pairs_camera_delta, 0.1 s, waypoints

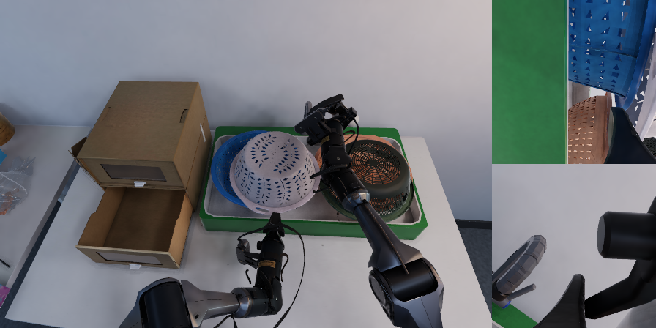R 225 -145 808, 12 -71 69, 64 -48 -60, 67. L 82 159 815, 19 -67 72, -4 -73 -68, 35. Camera 889, -6 -61 -79

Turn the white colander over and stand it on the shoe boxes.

R: position x=+0 y=+0 z=+0 rotation rx=+0.0 ry=+0.3 rz=+0.0 grip=-1 | L: position x=-1 y=-1 z=+0 rotation rx=+0.0 ry=-0.2 rz=+0.3 grip=-1
